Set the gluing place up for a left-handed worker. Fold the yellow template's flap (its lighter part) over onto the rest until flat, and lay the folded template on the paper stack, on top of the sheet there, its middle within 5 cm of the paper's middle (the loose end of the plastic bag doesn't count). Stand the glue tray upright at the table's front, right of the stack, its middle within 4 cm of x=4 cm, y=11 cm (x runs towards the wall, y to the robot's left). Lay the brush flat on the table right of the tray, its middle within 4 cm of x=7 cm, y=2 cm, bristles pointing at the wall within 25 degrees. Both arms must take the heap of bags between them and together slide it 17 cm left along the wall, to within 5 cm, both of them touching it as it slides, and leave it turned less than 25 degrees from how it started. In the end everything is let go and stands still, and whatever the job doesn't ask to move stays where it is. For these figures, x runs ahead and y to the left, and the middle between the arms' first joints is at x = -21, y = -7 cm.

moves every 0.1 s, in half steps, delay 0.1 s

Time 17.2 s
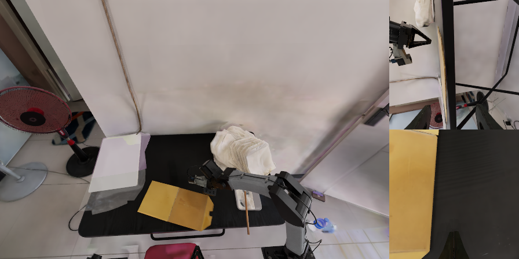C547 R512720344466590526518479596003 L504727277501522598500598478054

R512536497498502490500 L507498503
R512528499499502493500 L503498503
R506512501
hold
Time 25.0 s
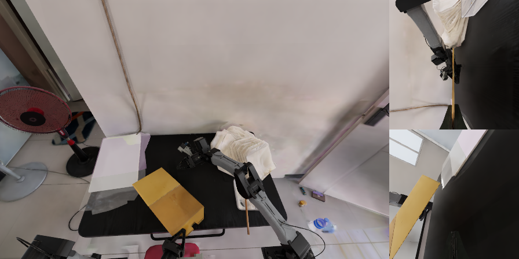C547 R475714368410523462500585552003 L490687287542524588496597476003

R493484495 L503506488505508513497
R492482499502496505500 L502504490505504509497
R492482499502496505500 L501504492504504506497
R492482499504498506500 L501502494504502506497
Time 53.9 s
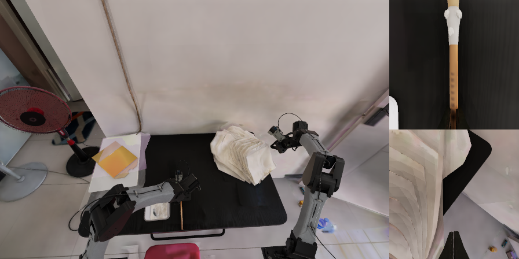C547 R616707402463583543576500565003 L481726337497592539599499510007

L500506500
L500504500500498500514
L500504500500498500510
L498498499499498502507
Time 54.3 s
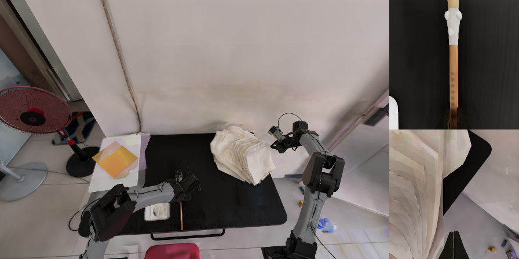C547 R616707402463583543576500565003 L482726337497592539599499510018

L498494499
L498470499
L500446500
L509414508
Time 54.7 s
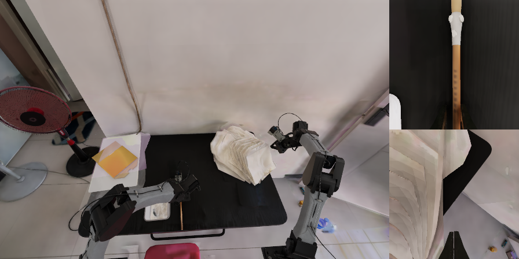C547 R616707402463583543576500565003 L479726336493593536599504510017

L522384519507498490500
L551380553521510481488
L570390579535520474488
L586418608546534474500
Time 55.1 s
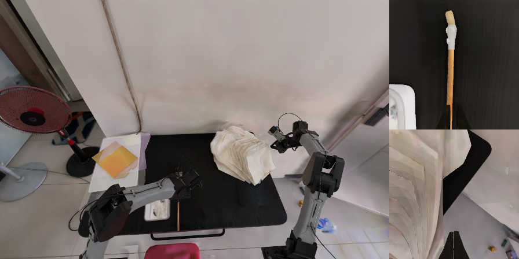C547 R616707402463583543576500565003 L484717340498591541600499507002

L593438622553542480500
L587456635555544489500
L578482635554542502500
L570498634552536510500
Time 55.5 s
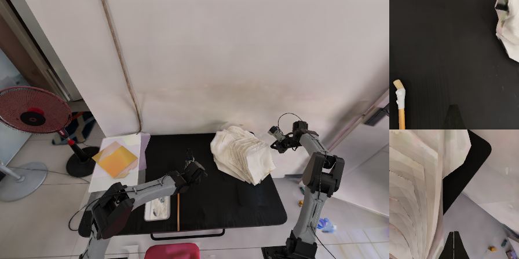C547 R616707402463583543576500565003 L502710361522573565598484485001

L572494634556532512500
L574486631559530511500
L571482625559528511500
L560500592540520513500
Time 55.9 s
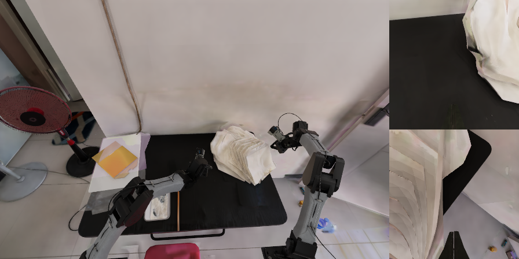C547 R616707402463583543576500565003 L515713382533550580594491467001

L550516559520512513500
L538506532510508507500
L531492520508504501500
L520478513507504499500
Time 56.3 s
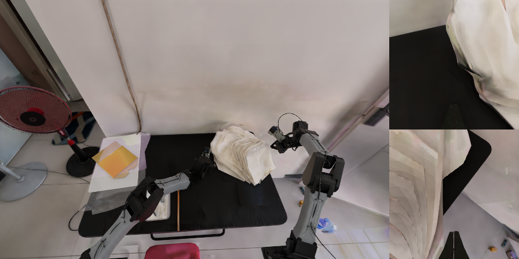C547 R616707402463583543576500565003 L520719389533547582593499463001

L514474513507502499500
L509476510
L509476510
L509478510
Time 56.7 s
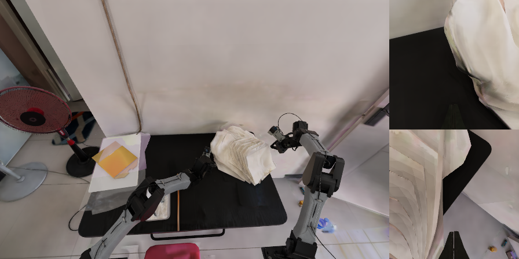C547 R616707402463583543576500565003 L520719389533546582593500463001

L509478508
L508482508
L505490504
hold
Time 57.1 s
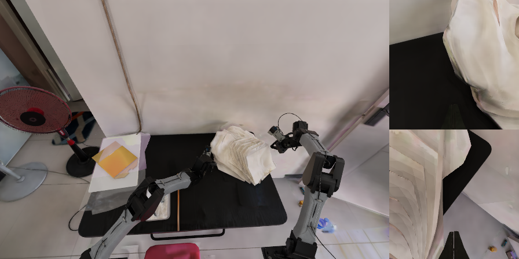C547 R616707402463583543576500565003 L522716390534543583593499462001

hold
L499504497
L500502500
hold
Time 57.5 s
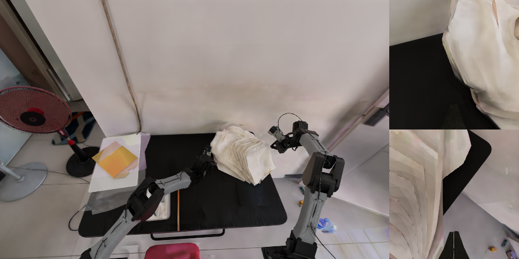C547 R616707402463583543576500565003 L522716390534544583593500462001

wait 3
R483502495 L513500499
R464504488502498501500 L530498500498502499500
R448508484 L536498503
R443520475494500504500 L542498499
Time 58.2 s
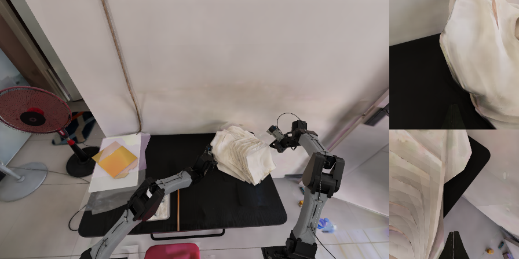C547 R612705403463581545574496567003 L524716392534545583592500462001

R451530476491504505500 L541498496
R460534476489504504500 L537498496
R460534476488502508500 L533496490500504496505
R460534478487498510500 L531496483499506493505
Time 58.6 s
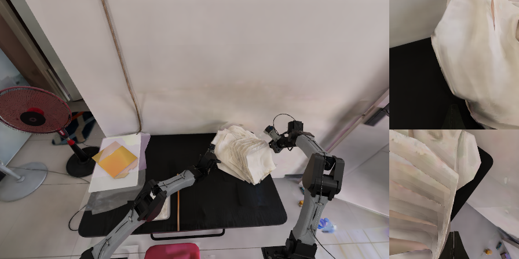C547 R609704402467581548576493565002 L526717394530545584593503465001

R444534478487496510500 L516496479499506493500
R429534477489496510500 L501496478499506493500
R407534474488494512500 L476498476498508495500
R384536471487492514500 L457486474495508496500
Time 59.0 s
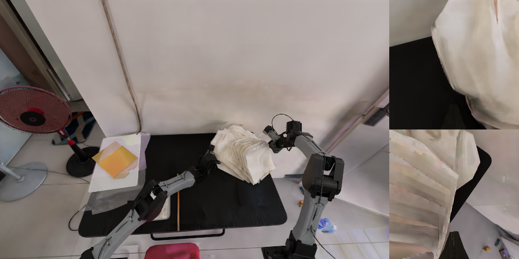C547 R604704402469582549577491564002 L522724392529547583594504465002

R379536471487494514500 L446456483500508491500
R383536468485496513500 L448434488503510488500
R386534467485496515500 L450434489503512488500
R389536469485496513500 L451434487505512489500
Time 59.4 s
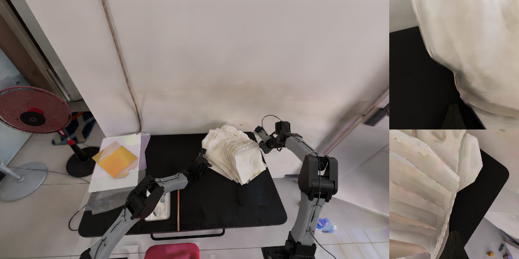C547 R591704401467581548576492565002 L510725392527548583594503467002

R393536470486498511500 L455434482505512489500
R394534468486498511500 L456436481505512489500
R398534468486498511500 L460436482505514489500
R409534469486498511500 L470436484507514490500
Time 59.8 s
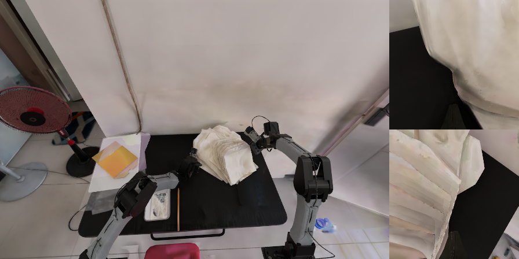C547 R578705401466581548576493565002 L497724391526549583595503468002

R422534468485498509500 L483436484507514490500
R441534470485498509500 L503438484507514490500
R446534470488496508500 L507438484507516488500
R447534472488496508500 L507438484507516488500
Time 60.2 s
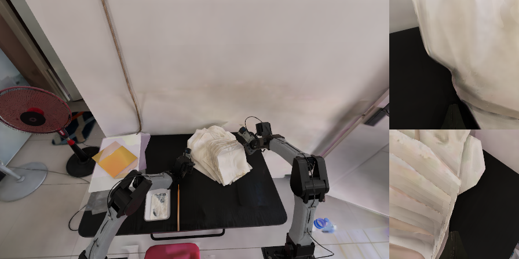C547 R572705400466581548577494564002 L491724391526549583595504468002

R445534471488496508500 L505438483506514487500
R445534471488494508500 L506440485505514489500
R448534470487494510500 L511440485507512488500
R449534471487494510500 L511440485507514488500
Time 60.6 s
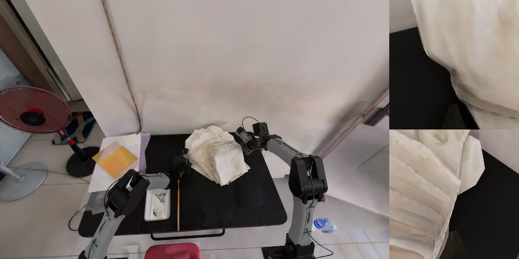C547 R568705400467581548577494564002 L488724390527549583594503467002

R449534471488494508500 L511440485507514488500
R451534472488494508500 L513440486507514490500
R455534474488492508500 L519440487507512490500
R461534474488492508500 L526440485507512488500
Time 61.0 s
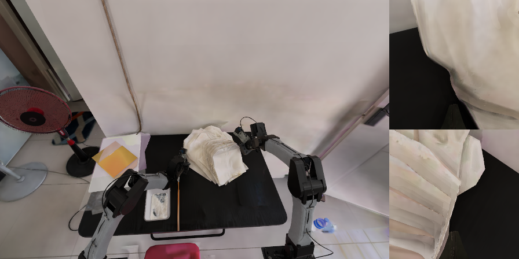C547 R566705400467581548577494563002 L486724390527549583594503467002

R463534475490492509500 L528440486507512488500
R463534475488492508500 L528442486507512488500
R464534473488492508500 L528440486507512488500
R464534473488492508500 L527442488507512490500
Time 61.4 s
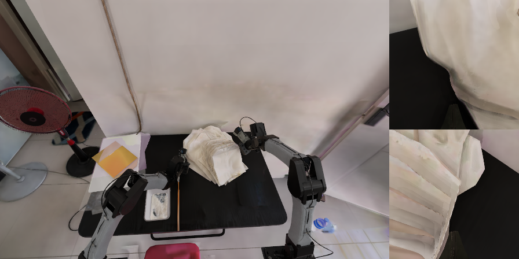C547 R566705399467581548577494563002 L485723389528549583594503467002

R467534475488492508500 L529446493507512490500
R469532476488492508500 L528454495507510490500
R469532476488492508505 L528464497506510492500
R469534476489492506505 L526470496505510493500
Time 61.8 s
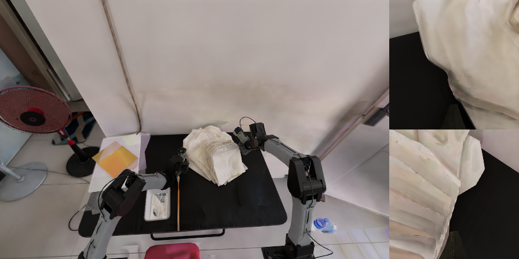C547 R565705400467581548578494563002 L486720389529548583594502466002

R469534476489492506500 L526472496505508493500
R469532476489492506500 L526472496505508493500
R484532482487488510500 L507470494506510492500
R499530488484486511500 L491470492507512490500
R510526491482484512500 L477468488507512490500
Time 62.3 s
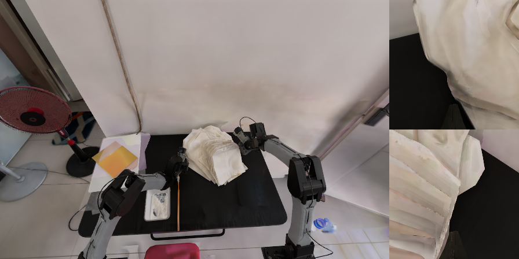C547 R565705399466582547577496563002 L485719388533546583593500463002

R523522502484484512500 L465470489506510492500
R540494494490488509500 L443460475
R558468486494494504500 L414466462496496505500
R577434479 L392460457494490508500
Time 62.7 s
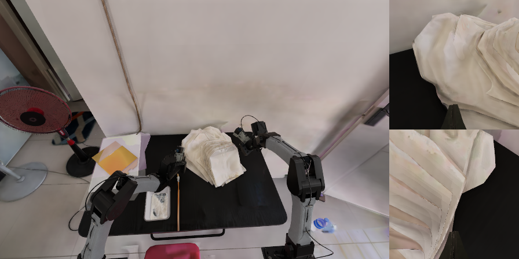C547 R566706394457584534572509569002 L484706382545538581588495453002

R582396477508502497500 L389450455496488509500
R574382487516502498500 L404464464493488510500
R563390495519502497500 L418484473493486512500
R553430499512502497540 L434516486491486511540
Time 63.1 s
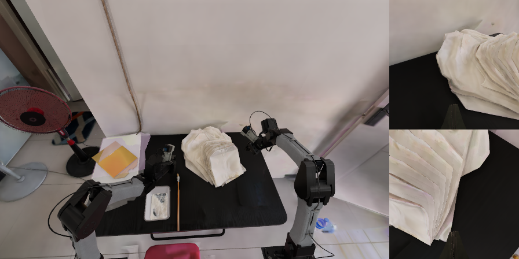C547 R573691389456583534571509569002 L474690374546535582588495453002

R546462500507502494540 L441536494488486512540
R541480505506504496537 L448550503487486514536
R538482508507504494519 L451552507488484512519
R537482510507506494509 L455550508488484512509
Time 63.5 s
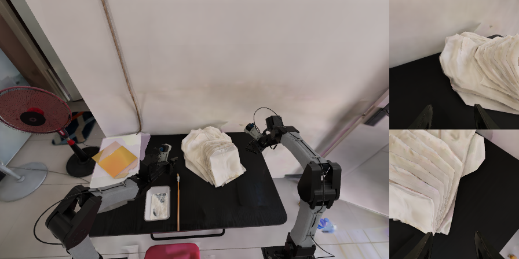C547 R574689387455583534571509570059 L472688372546535581588495452059

R537482510507506494500 L457550509489484510500
R537482510507506494500 L456546511491484511500
R537484510507506494500 L456546511491484511500
R533484510506504496500 L463542510492486509500
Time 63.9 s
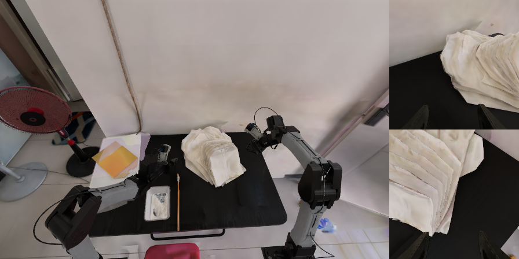C547 R577688388456583536572508569059 L469691372544538582589496455059

R521490507504502495500 L475532507494490508500
R511496505 L485526504495492507500
R504502502 L492524503496496505500
L497520503
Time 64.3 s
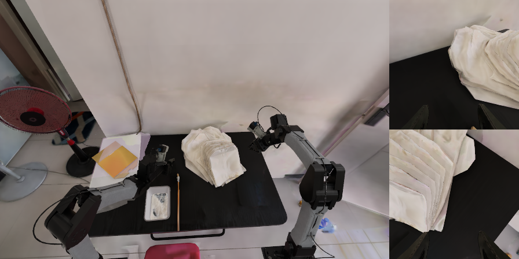C547 R579687389458583537572506569059 L467692373540540583591497458059

L499516502
L500510500
hold
hold
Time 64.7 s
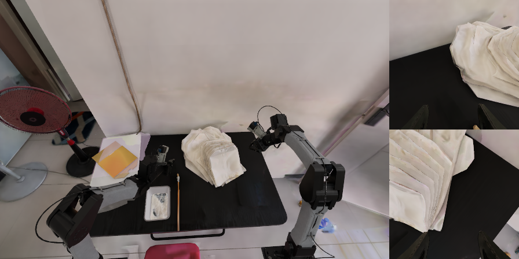C547 R579686389458583537572505569059 L466694373539541582591498458059

hold
hold
hold
hold
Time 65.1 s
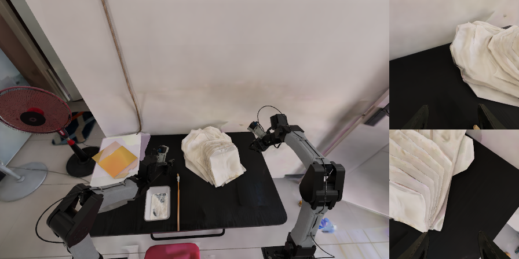C547 R579686389458583537572505569059 L466694373539541582591498458059

hold
hold
hold
hold
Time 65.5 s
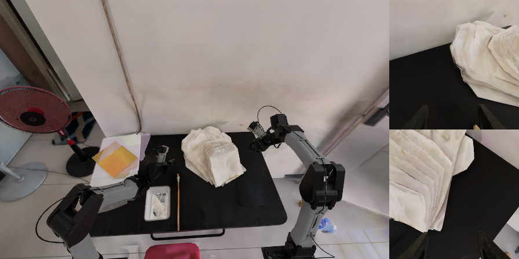C547 R579686389458583537572505569059 L466694373539541582591498458059

hold
hold
hold
hold
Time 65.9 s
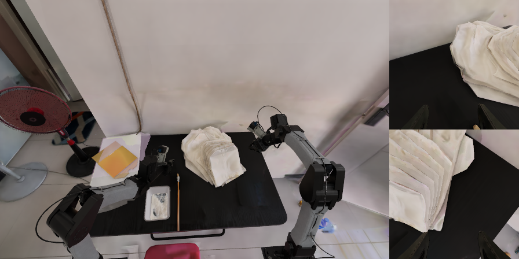C547 R579686389458583537572505569059 L466694373539541582591498458059

done
